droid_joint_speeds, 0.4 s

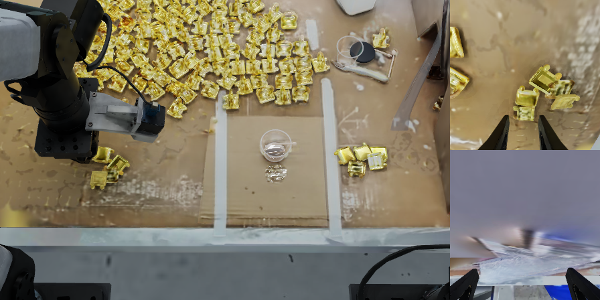R joints -97 93 82 -87 -55 -103, 105 -529 241, 83 -3 -56, -1 -100 4, 95. L joints -14 88 43 -44 0 77, 223 194 24, 1 -1 -100, -100 2 -1, 34. Camera -114 0 721, 43 1 -90, 1 -100 -1

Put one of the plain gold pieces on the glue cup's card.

[0.00, 0.00, 0.00, 0.00, 0.00, 0.00, 0.00, 0.00, 0.05, -0.03, 0.07, 0.00, 0.00, 0.64]
